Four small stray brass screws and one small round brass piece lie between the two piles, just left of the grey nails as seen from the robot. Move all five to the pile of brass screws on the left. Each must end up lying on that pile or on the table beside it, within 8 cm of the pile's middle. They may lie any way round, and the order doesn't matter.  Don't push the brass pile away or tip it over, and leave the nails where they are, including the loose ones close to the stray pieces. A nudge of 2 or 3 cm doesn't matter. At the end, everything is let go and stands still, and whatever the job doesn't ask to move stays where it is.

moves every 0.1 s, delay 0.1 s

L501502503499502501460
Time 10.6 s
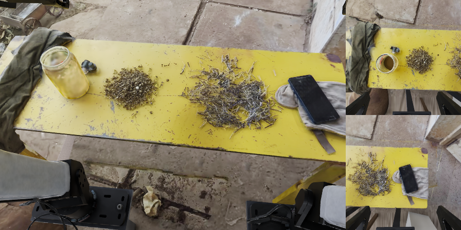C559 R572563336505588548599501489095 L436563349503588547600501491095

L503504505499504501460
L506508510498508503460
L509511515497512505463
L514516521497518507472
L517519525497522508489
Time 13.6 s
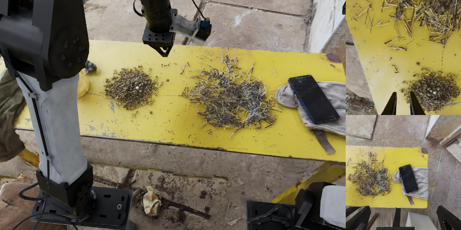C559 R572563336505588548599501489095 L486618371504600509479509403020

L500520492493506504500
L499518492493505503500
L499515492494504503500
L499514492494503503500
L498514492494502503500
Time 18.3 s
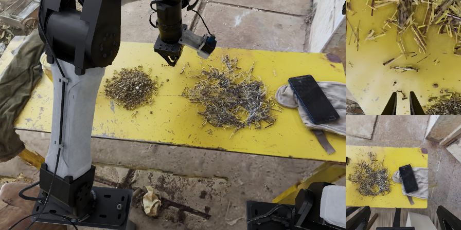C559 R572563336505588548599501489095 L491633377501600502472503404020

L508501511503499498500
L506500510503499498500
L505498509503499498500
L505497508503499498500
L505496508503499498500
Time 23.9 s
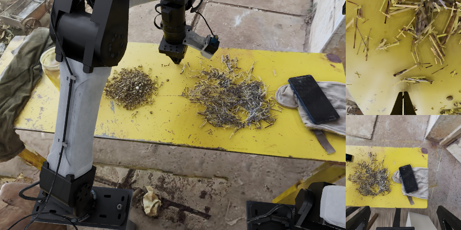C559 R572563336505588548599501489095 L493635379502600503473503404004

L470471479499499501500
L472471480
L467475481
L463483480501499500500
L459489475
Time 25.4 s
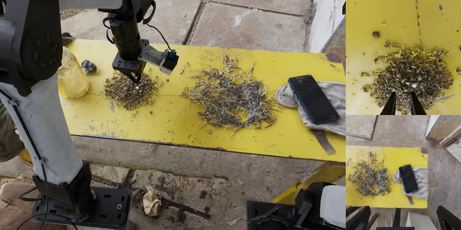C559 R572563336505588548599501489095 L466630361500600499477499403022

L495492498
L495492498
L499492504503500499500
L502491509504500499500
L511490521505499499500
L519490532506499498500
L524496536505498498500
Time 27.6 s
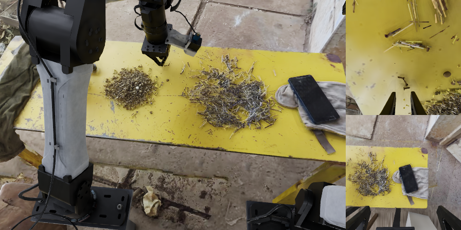C559 R572563336505588548599501489095 L482634379503600506481506402023

L500500498
L500499498
L499499498
L499499498
L499499498
L499499498
L499499498
L499499498
L499499498
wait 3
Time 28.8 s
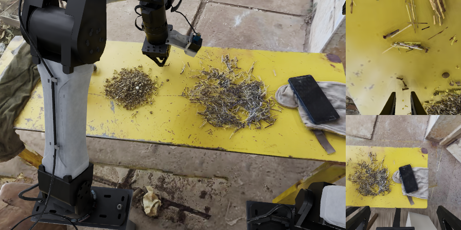C559 R572563336505588548599501489095 L482634379502600505482505402023

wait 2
L500503499499500501500
L499505498
L498508497498500501500
L497508497
L497509496
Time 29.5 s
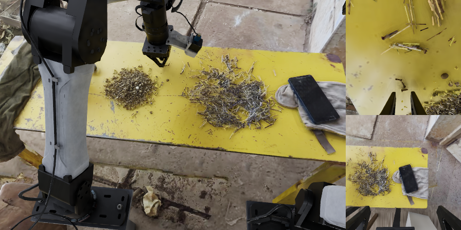C559 R572563336505588548599501489095 L482635379502600504482504402023

L497510496497500502500
L497512496497500502500
L496514495497500502500
L497511496497500502500
L500500500500500500500
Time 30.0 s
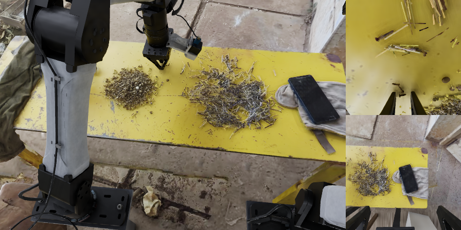C559 R572563336505588548599501489095 L482636378501600502482503402023

hold
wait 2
L500501500500500500485
L500500500500500500485
L500500500500500500492
hold
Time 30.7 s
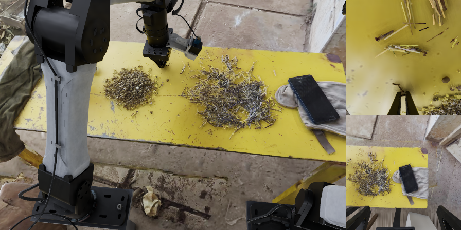C559 R572563336505588548599501489095 L482636378501600502482502402009

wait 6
L500496500
L500491500
L496483497500498500500
L493477494500496500500
L481475485499495500500
L472471479501494500500
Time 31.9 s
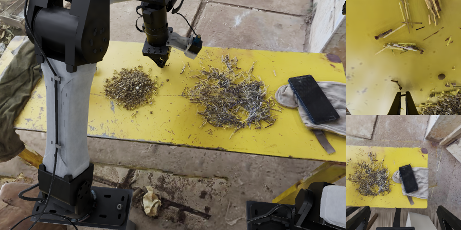C559 R572563336505588548599501489095 L480633376500600500483500401009

L471473478501495500500
L466480477501494500500
L464489477501493500500
L470494480501495500500
L474495485502495499500
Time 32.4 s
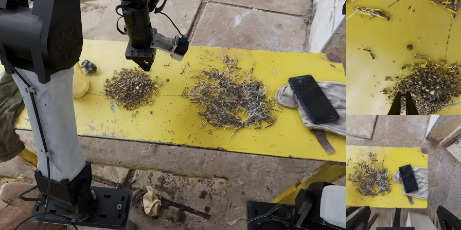C559 R572563336505588548599501489095 L468629365499600497491497400009

L479495491504495499500
L481497491504494499500
L484496494504494499500
L490495499504495499509
L494494502504497499509
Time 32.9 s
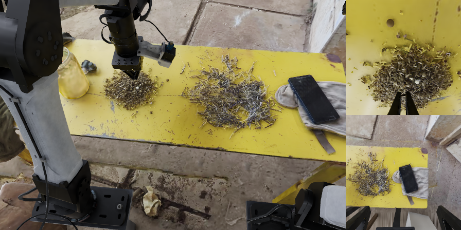C559 R572563336505588548599501489095 L463629362499600497496497400011

L496494502504498499506
L496494502503498499500
L496494501503498499500
L496494501503498499500
L500494506504498499500
L504493511505497499500
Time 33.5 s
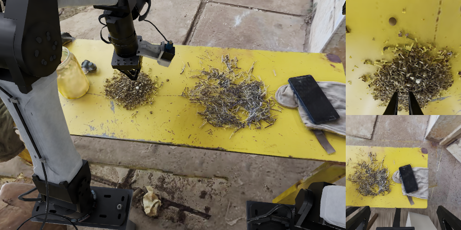C559 R572563336505588548599501489095 L463629362500600498498498400017

L514493522506495499500
L523493532507493498500
L519497526505494499500
L522504520503493499500
L522506517502492499500
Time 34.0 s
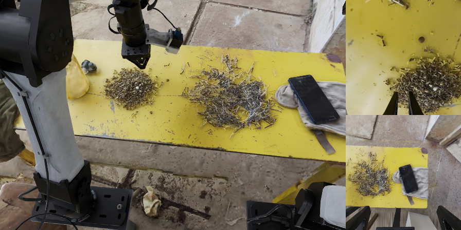C559 R572563336505588548599501489095 L471628372501600504504504400017

L524505521503492499500
L523506517502493499500
L518507513501493500500
L514507509500494500500
L511507507500495500500
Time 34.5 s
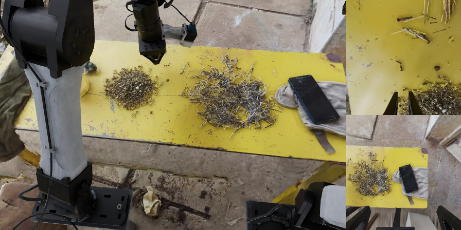C559 R572563336505588548599501489095 L480630377502600506511506401017

L507505504500496500500
L505504502500496500500
L505505502500497501500
L506506502500497501500
L506507502
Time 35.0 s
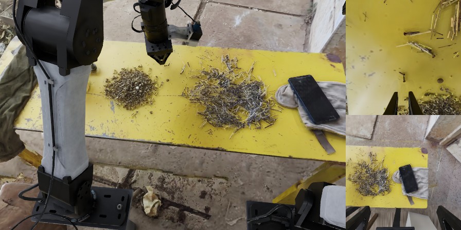C559 R572563336505588548599501489095 L483632378502600505515505401017

L504506501499498501500
L502505502
L500503503
L499502501
hold
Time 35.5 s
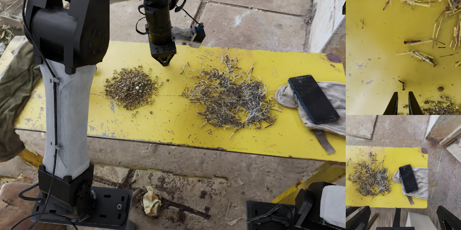C559 R572563336505588548599501489095 L484634378502600505516504401017

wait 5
L499503501
L498506501500499502500
L498508500499500502500
L499509499
L500508499499500501500
L500507499
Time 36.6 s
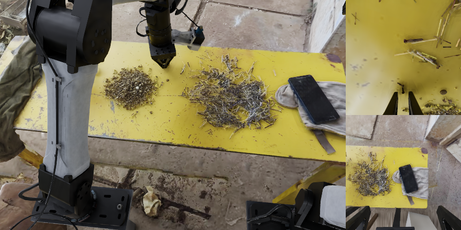C559 R572563336505588548599501489095 L483636378499600503516503401017

L500508499498500501500
L499509499
L499510498
L500500500500500500500
hold
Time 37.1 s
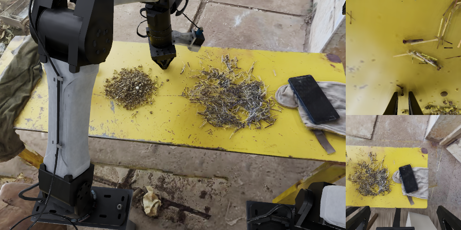C559 R572563336505588548599501489095 L483636378499600502516502401017

hold
hold
L500500500500500500489
L500500500500500500489
L500500500500500500495
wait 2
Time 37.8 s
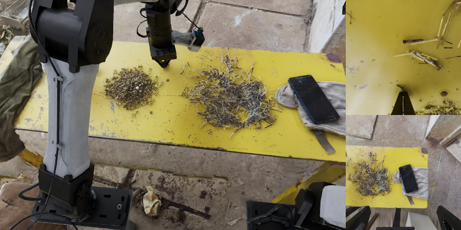C559 R572563336505588548599501489095 L483636378499600502516502401003

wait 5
L500496500500500500496
L500491500
L497482496500496500500
L493475493500491500507
L484474482500488499500
L476470474501487499500
L475471472502489498500
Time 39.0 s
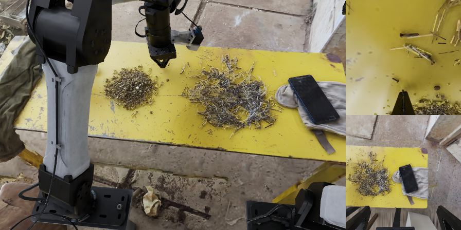C559 R572563336505588548599501489095 L479632371498600500525500403003

L472477473502488498500
L471486473502487498500
L476492477502489498500
L480494481503488498500
L483494486504486497500
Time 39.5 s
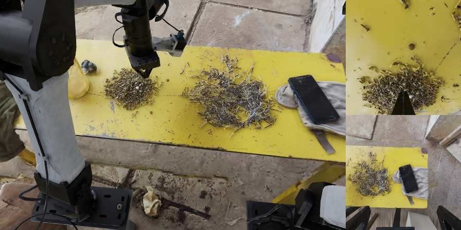C559 R572563336505588548599501489095 L469629360497600497538499408003

L485495488504485497500
L488494492504483497500
L495493499504488497517
L498493501504492497517
L499493502503495497511
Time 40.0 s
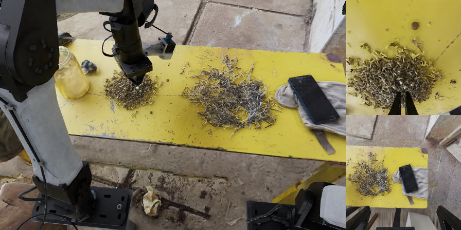C559 R572563336505588548599501489095 L466630357497600498550500414019

L499493501503497497500
L499493501503498497500
L499493501503498497500
L503492506504497497500
L506491510504495497500
